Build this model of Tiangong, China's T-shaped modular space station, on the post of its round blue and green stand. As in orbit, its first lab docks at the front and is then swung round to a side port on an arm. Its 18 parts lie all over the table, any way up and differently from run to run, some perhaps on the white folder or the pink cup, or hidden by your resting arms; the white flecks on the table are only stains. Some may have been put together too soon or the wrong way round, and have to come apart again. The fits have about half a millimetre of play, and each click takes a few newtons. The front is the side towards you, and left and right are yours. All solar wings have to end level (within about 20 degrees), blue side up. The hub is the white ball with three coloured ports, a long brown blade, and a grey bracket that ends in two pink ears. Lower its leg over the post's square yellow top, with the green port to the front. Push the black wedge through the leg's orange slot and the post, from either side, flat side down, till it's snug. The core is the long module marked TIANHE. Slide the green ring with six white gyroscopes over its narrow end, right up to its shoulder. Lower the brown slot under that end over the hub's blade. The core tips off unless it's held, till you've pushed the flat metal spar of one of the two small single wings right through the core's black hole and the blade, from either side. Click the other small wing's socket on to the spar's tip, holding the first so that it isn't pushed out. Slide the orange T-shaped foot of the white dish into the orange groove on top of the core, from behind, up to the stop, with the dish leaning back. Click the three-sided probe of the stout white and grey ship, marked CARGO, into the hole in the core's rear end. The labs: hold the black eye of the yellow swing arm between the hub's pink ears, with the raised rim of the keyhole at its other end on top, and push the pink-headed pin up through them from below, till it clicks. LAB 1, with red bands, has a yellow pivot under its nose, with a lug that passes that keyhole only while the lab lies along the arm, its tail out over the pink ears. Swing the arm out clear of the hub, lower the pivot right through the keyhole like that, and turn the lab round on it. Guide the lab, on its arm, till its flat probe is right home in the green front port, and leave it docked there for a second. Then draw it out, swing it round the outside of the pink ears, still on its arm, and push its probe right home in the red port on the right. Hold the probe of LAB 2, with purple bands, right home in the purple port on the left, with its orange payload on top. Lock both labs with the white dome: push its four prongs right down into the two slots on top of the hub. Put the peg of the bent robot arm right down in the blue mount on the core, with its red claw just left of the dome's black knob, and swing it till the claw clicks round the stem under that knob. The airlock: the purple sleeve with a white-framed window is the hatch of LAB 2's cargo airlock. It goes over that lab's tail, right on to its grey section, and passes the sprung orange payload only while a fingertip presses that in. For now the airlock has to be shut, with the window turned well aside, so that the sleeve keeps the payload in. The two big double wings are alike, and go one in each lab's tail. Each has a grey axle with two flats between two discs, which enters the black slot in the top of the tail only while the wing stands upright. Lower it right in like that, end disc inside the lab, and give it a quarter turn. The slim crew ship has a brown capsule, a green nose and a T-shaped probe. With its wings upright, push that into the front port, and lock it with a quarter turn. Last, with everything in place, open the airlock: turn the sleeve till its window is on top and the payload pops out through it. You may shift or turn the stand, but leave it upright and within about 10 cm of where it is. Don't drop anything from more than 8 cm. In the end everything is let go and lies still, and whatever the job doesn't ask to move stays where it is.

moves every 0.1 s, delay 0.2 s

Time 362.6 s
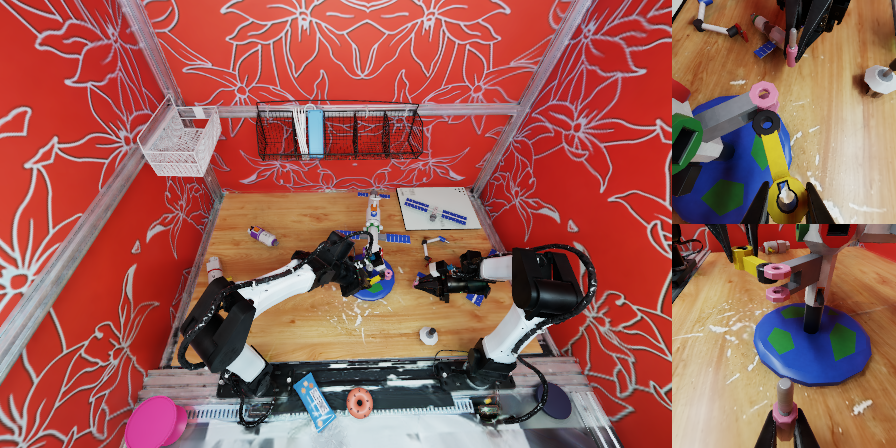C550 R568701354406530513514500599013 L529686347570570514520499402024

L499505496
L499507496497501501490
L499507496497501501490
L499507496497501501490
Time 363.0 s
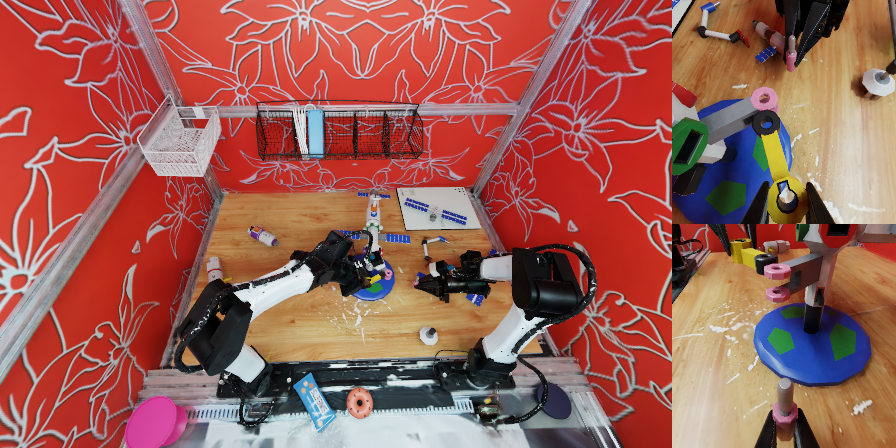C550 R568701354406530513514500599013 L529685347571569515520501402024

L499507497497501501490
L499507497
L499507498
L498507499
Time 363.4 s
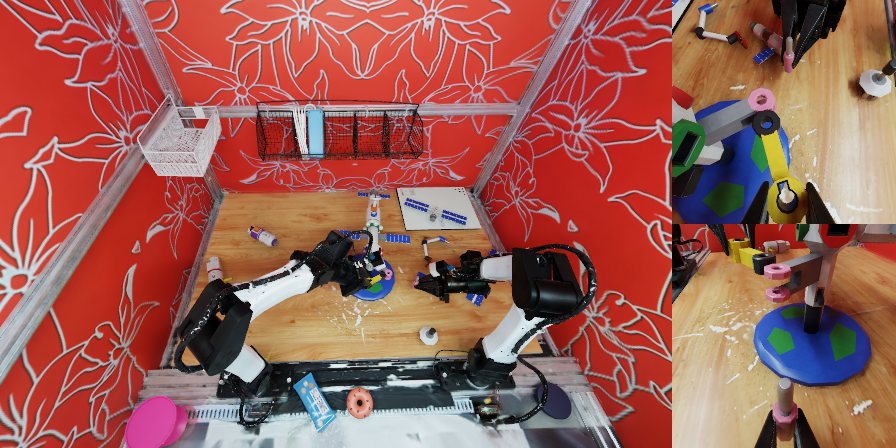C550 R568701354406530513514500599013 L529684347572568514519500402024

L498507499
L498505500
L498504500
L498503500
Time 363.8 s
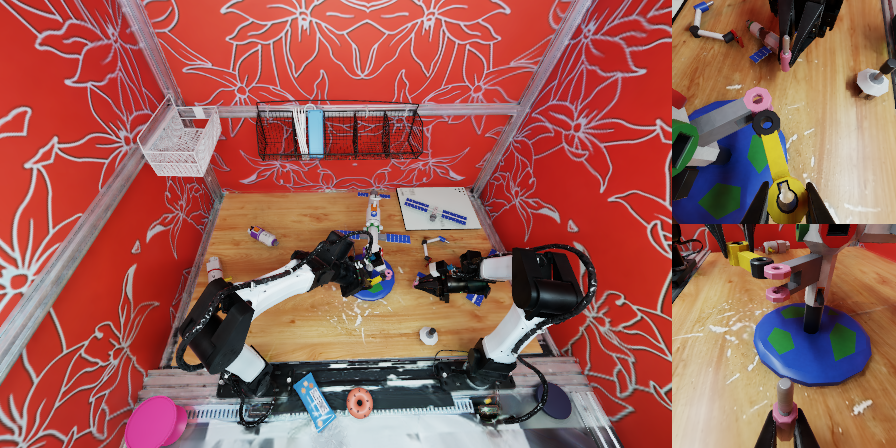C550 R568701354406530513514500599013 L529685346572569512518498402025

L498503500
L498502500
L498502500
L498503500500499502490
L498503501
L498503501
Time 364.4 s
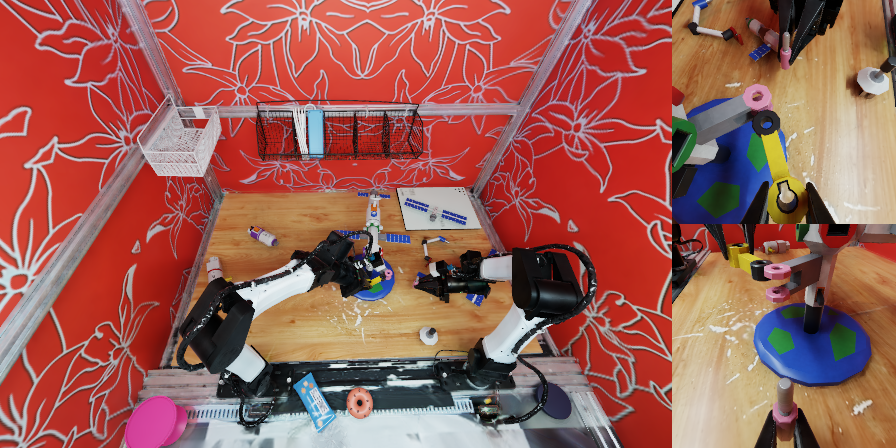C550 R568701354406530513514500599013 L529686346571569512518498402025

L499502501
L499502502
L499501502
L499501501
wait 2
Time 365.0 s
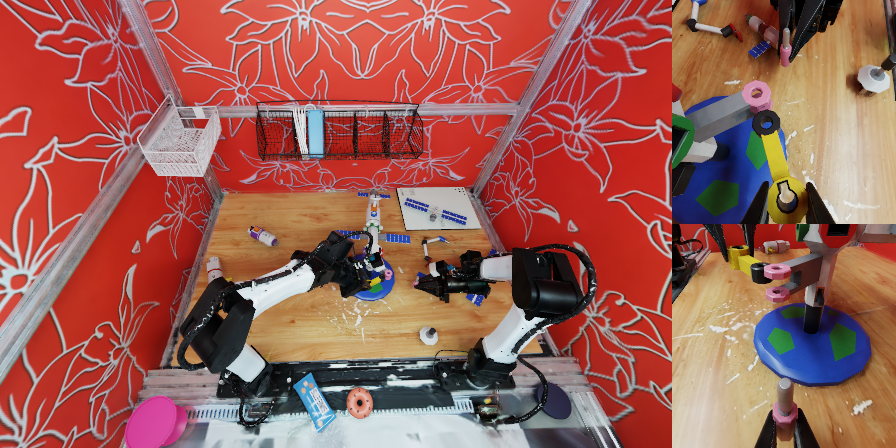C550 R568701354406530513514500599013 L529686346571570512518498402025

L500500501
hold
L502499499
L504499498
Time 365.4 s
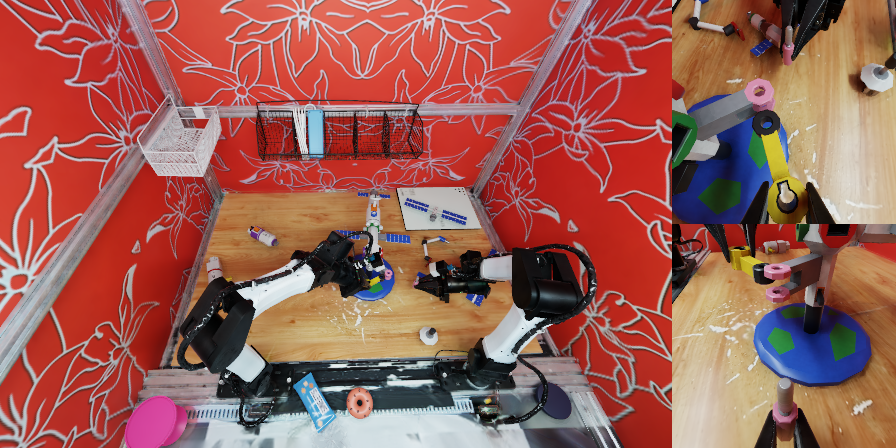C550 R568701354406530513514500599013 L528687347570570512519498402025

L504499498
L504499499
L504499500
L505499499
L506498500
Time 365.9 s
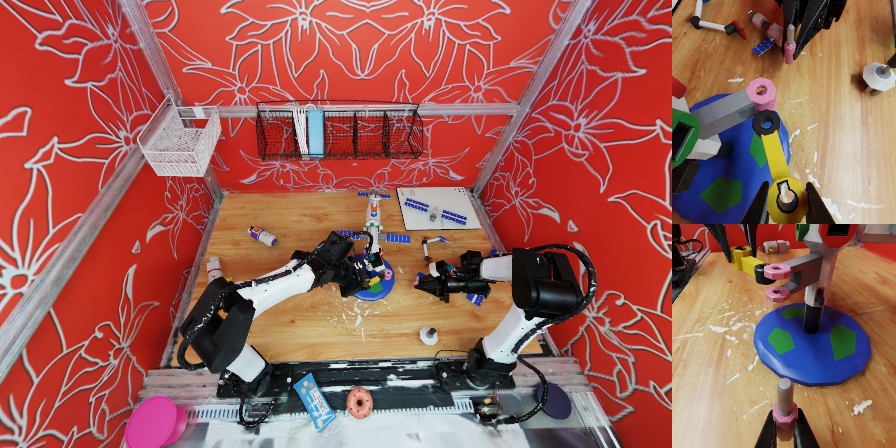C550 R568701354406530513514500599013 L528687347570571513520499402025

L506497500500499499490
L507497500
L508496500
L507495500
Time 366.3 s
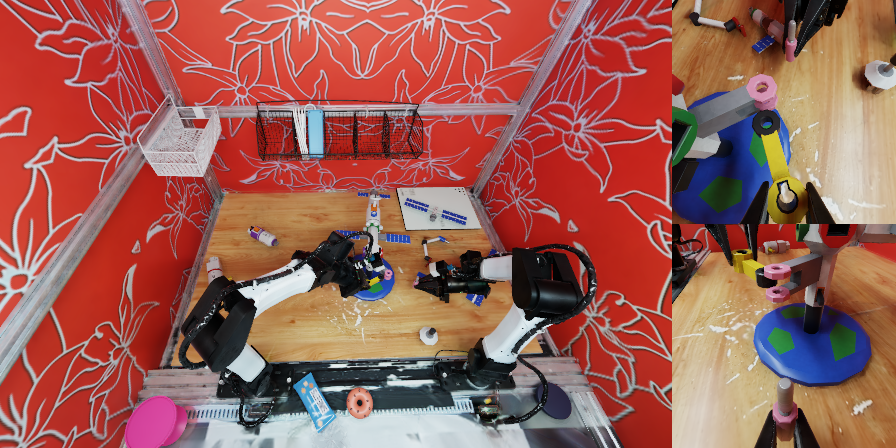C550 R568701354406530513514500599013 L528688347569571513520499402025

L507495500
L507494500
L507494500
L506494501
